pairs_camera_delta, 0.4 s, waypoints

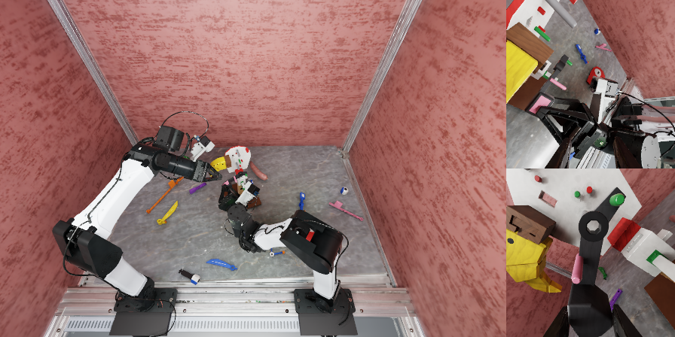R -97 80 841, -32 -70 63, 55 41 73, 34. L -125 28 727, 80 29 52, 54 2 -84, 37. Camera 889, 0 -64 -77

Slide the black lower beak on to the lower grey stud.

R: position x=-2 y=-4 z=-3 rotation rx=+0.7 ry=-0.9 rz=+0.1 grip=-34 | L: rotation rx=-0.1 ry=+0.0 rz=+0.0 grip=-1
